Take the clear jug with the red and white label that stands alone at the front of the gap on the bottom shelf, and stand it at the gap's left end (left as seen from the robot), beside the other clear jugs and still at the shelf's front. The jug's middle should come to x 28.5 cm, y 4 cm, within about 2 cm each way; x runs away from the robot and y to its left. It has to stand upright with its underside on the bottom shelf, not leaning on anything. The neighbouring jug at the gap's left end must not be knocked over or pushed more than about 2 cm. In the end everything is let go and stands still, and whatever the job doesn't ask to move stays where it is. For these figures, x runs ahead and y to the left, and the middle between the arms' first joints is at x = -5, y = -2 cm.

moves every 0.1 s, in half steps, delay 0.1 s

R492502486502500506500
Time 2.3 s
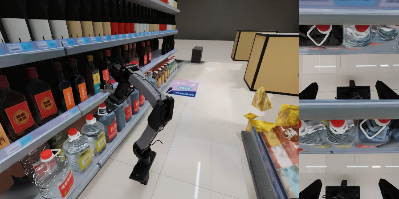C526 R450601435453587518535500594092 L387599270454586520538499592092

R486504469504500511500
R475506448508500520500
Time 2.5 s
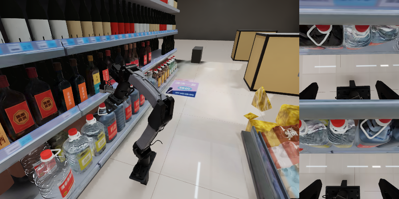C526 R449602434453587517534500594092 L387599270454586520538499592092

R470500435511504532500
R464496437513510538500
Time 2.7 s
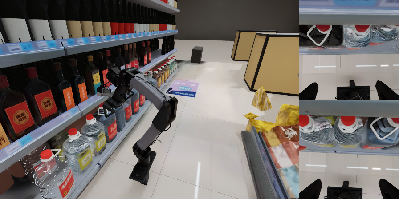C526 R447605428450585515528500596092 L387599270454586520538499592092

R459494445512516541500
R452490455511522543500
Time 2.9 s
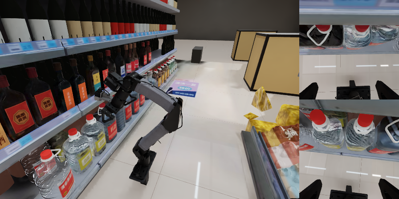C526 R445606419443581514522499597092 L387599270454586520538499592092

R451488459510528546500
R448486462508530548500
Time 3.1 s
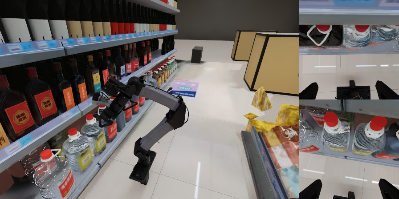C526 R443608412437576514519498598092 L387599270454586520538499592092

R448482462507532551500
R451478463505532552500
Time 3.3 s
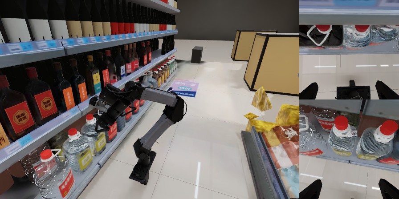C526 R440609406432571516518496598092 L387599270454586520538499592092

R450476460504530554500
R446482455504526552500
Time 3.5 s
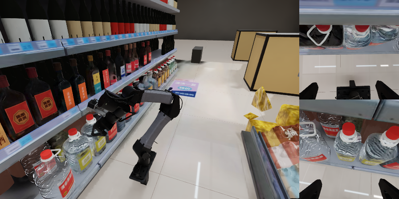C526 R437610400425564518520496598092 L387599270454586520538499592092

R447484452505524550500
R449482447503520551500
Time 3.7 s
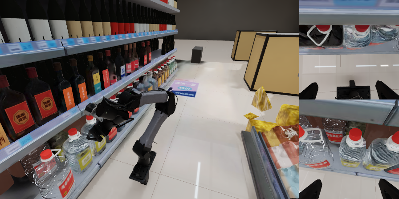C526 R433611395420557521522495597092 L387599270454586520538499592092

R450480440503518551500
R452480439503514551500
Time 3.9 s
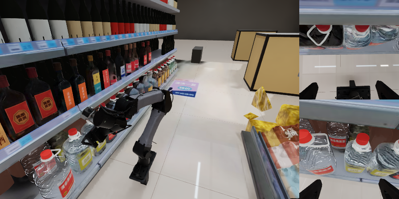C526 R430612389416549523524494597092 L387599270454586520538499592092

R453480437503514551500
R453478437503512551500
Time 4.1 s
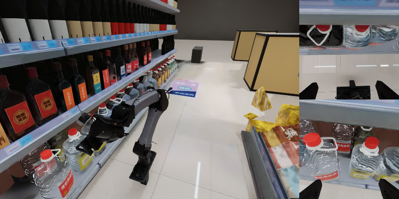C526 R426613383412541525524494597092 L387599270454586520538499592092

R457476435504510548500
R460476438505508545500
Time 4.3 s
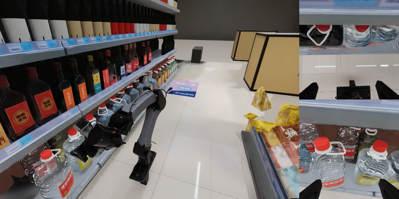C526 R423615377409532525525495597092 L387599270454586520538499592092

R465474445504508542500
R471470454503508535500
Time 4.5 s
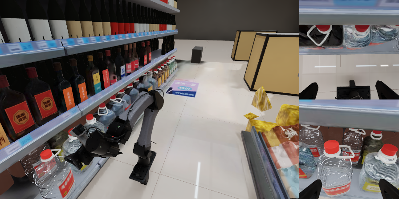C526 R420616371406523526525495597092 L387599270454586520538499592092

R476468462502508532500
R484470470500508526500
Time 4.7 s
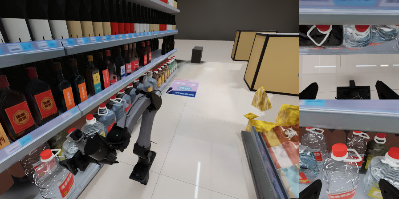C526 R417616367405516526525495597092 L387599270454586520538499592092

R490476480500506522500
R492480486500506517500
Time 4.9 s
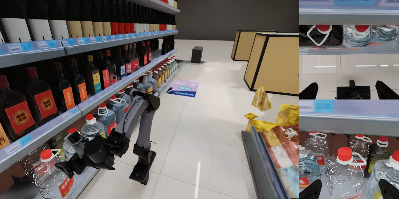C526 R415615364404510526526496597092 L387599270454586520538499592092

R496484489501506514500
R495488487501504513500
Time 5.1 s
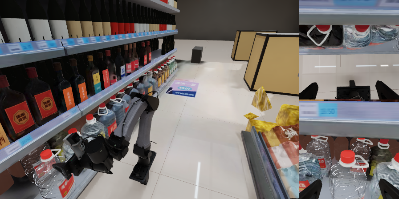C526 R414614363404507527526497596092 L387599270454586520538499592092

R495492487502504510500
R495494487502504510500
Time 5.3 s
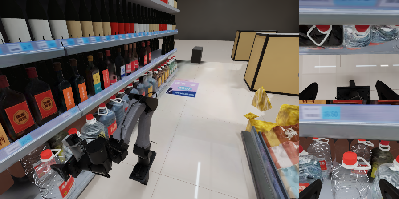C526 R414613361404504527527497596092 L387599270454586520538499592092

R498494490503504507500
R502496495502502506500
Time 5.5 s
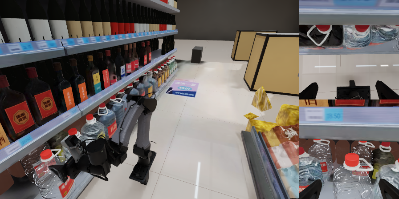C526 R413613360404502527527498596092 L387599270454586520538499592092

R504494500
R503498503
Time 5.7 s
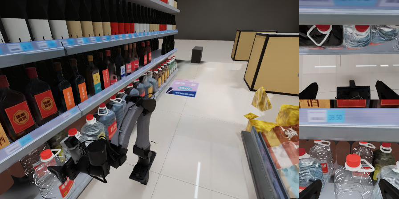C526 R413613360404500527527498596092 L387599270454586520538499592092

R503502503
R503504501
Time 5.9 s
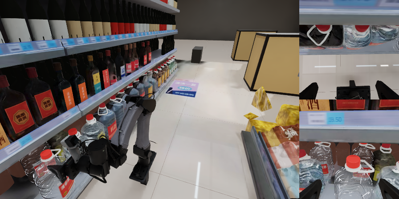C526 R413612360404500527527499596092 L387599270454586520538499592092

R503504501
R502504499
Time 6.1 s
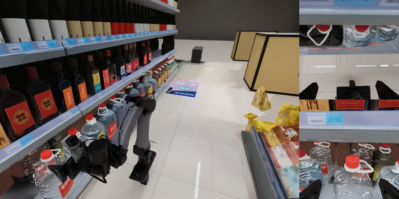C526 R413612360404499528528498596092 L387599270454586520538499592092

R502504499
hold
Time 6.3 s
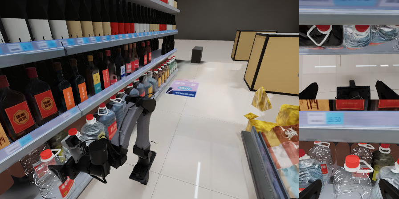C526 R413612360404499528528498596092 L387599270454586520538499592092

hold
hold
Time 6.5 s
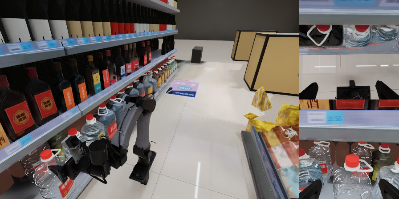C526 R413612360404499528528497596092 L387599270454586520538499592092

hold
R484502504500506500476
R469504508500510500476
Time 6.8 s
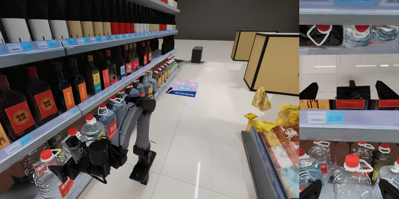C526 R413613360404499528528497596086 L387599270454586520538499592092

R445506518500516500487
R430496525496522501500
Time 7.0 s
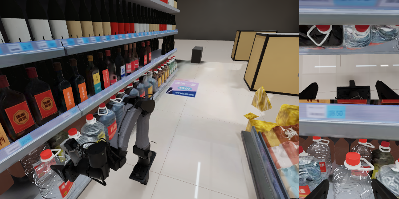C526 R412615360405500530530494595069 L387599270454586520538499592092

R436482519491518506500
R445480513490514506500
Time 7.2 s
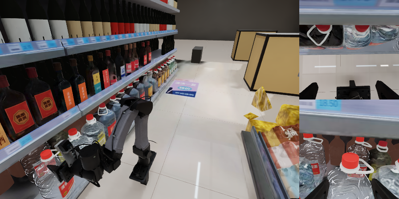C526 R406617363407501536536492593068 L387599270454586520538499592092

R453484512490510506500
R456486513491510506500
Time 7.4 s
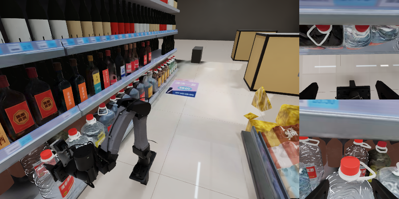C526 R403617364408501540540492591068 L387599270454586520538499592092

R459486512491508506500
R464486508492506507500
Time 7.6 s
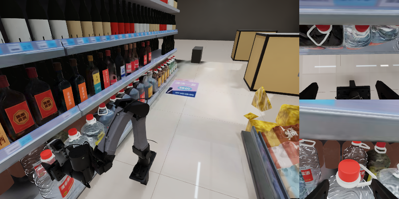C526 R400618366410501543543492590068 L387599270454586520538499592092

R467484504490506508500
R475482501490504508500
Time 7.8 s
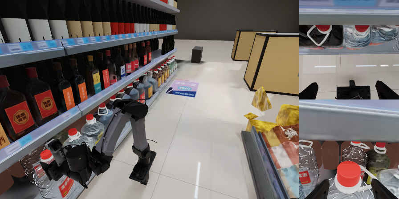C526 R398618367411501545545492589068 L387599270454586520538499592092

R477480503492502507500
R476478505492502507500
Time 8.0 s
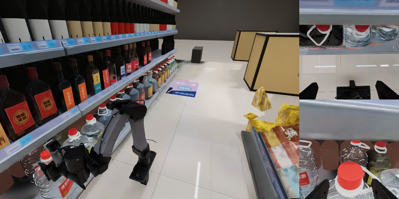C526 R397619367411501546546492588068 L387599270454586520538499592092

R473482507492504507500
R474482506491504506500
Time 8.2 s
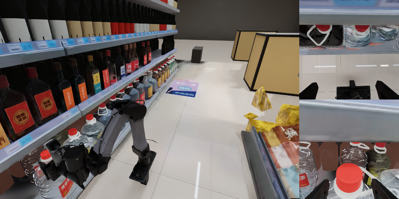C526 R396618367412501547547493588068 L387599270454586520538499592092

R479482502493502505500
R485482500493500505500
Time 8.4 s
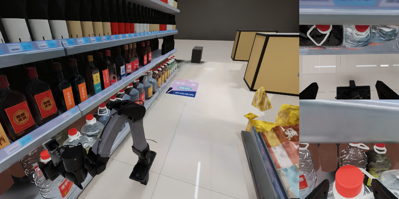C526 R395618368412500548548494587068 L387599270454586520538499592092

R487484499495500504500
R487486499495500504500
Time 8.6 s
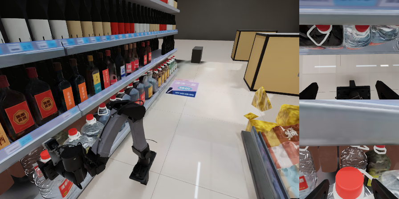C526 R395618368412500548548494587068 L387599270454586520538499592092

R487486499495500504500
R488488498
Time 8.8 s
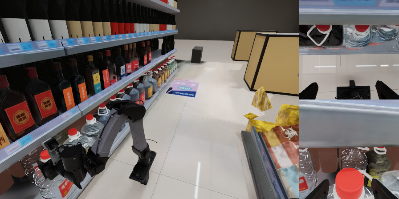C526 R395617368413500549549495587068 L387599270454586520538499592092

R493494498
R495500498
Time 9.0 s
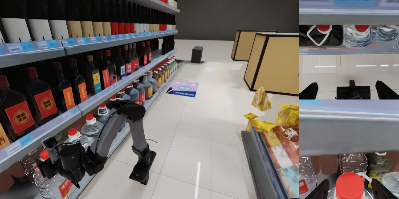C526 R394616368413500549549496587068 L387599270454586520538499592092

R497502497
hold
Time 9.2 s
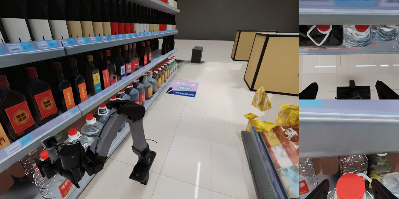C526 R394616368413500549549497587068 L387599270454586520538499592092

hold
hold
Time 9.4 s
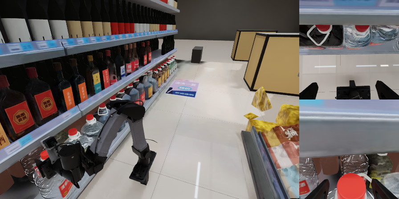C526 R393616368413500549549497587068 L387599270454586520538499592092

hold
hold
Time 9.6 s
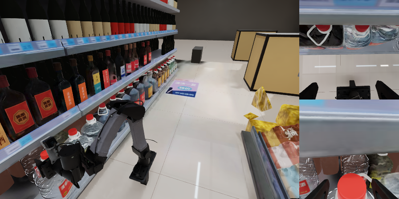C526 R393616368412500548548497587068 L387599270454586520538499592092

R500500500500500500460
R500500500500500500460
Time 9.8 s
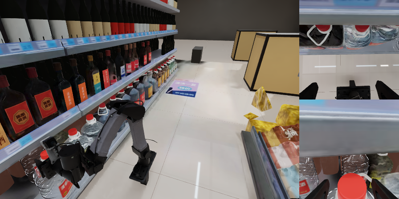C526 R393616368412500548548497587059 L387599270454586520538499592092

R500500500500500500460
R501500497500500500463
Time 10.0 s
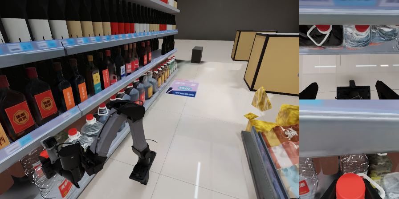C526 R393616368413500549549497587038 L387599270454586520538499592092

R501500497500500500463
R499500498500500500463
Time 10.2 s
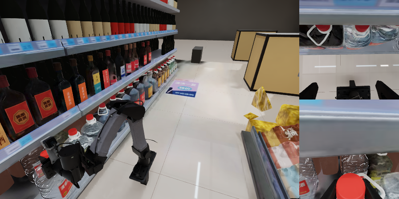C526 R393616368413500549549497587038 L387599270454586520538499592092

R501488497
R499478498
R501468497
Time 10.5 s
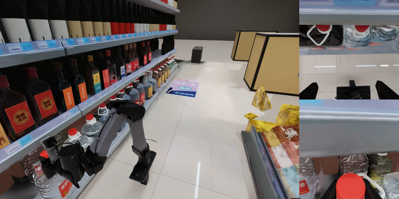C526 R393616368413500549549497587038 L387599270454586520538499592092

R502460499
R504462500
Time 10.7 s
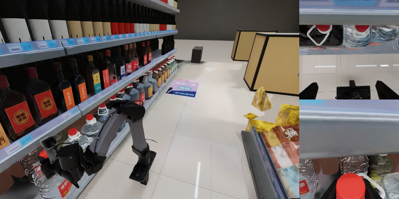C526 R393616368413501549549497587038 L387599270454586520538499592092

R505462502
R505462502
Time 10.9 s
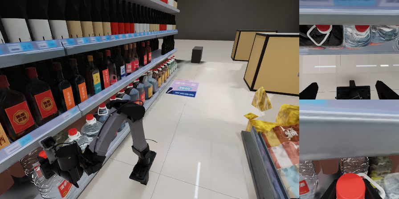C526 R393616368413501549549496587038 L387599270454586520538499592092

R506462504
R508462503
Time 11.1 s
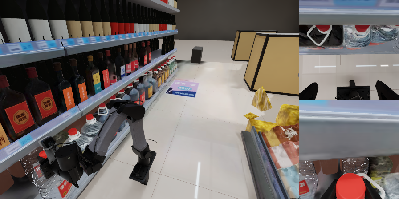C526 R393616368413501549549496587038 L387599270454586520538499592092

R508462503
R506464504
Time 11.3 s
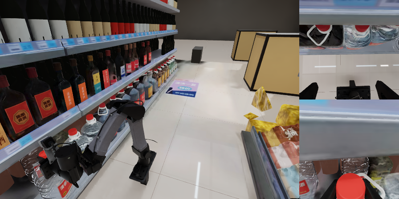C526 R392616368413501549549496587038 L387599270454586520538499592092

R507464506
R507466506
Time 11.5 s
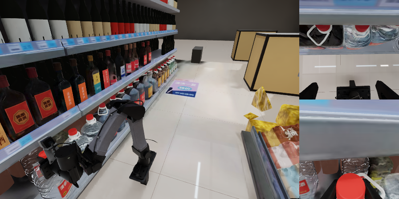C526 R392616368413501549548495587038 L387599270454586520538499592092

R507466506
R506468509496502506490
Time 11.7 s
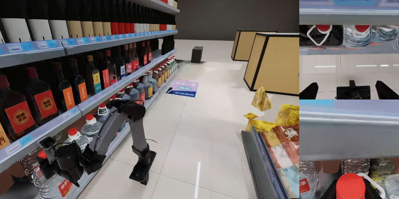C526 R392616367412502547547494588038 L387599270454586520538499592092

R506468509496504506490
R506470509495504509490
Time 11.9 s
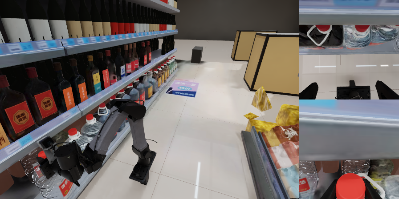C526 R392616367412502547547492588038 L387599270454586520538499592092

R505472507491504510490
R503474507487504511490
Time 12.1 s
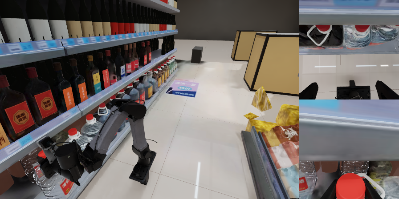C526 R393615367412502547546489588038 L387599270454586520538499592092

R502476506485504512490
R502476506485504512490
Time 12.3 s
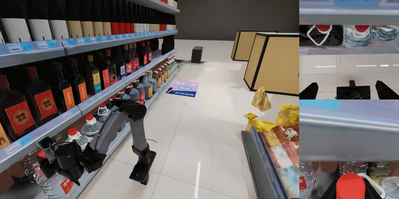C526 R393615368412502547547488588038 L387599270454586520538499592092

R501476504485502512490
R501476502485500512490
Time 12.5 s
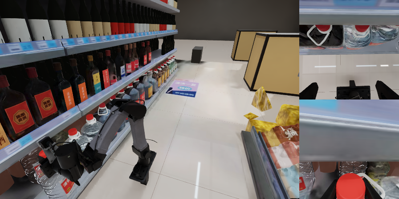C526 R393615368413502549548488587038 L387599270454586520538499592092

R499476498485498512490
R499478498485498512490
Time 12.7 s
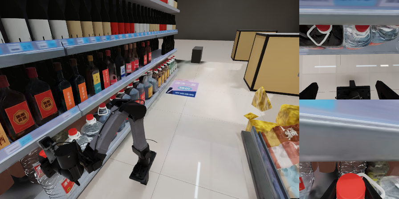C526 R393615368413502549548488587038 L387599270454586520538499592092

R499478498485498512490
R499480496487498511490
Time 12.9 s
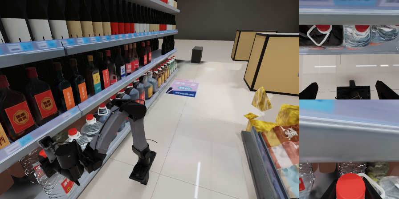C526 R393615368413502549549489587038 L387599270454586520538499592092

R499484496488498509490
R497490497492498507490
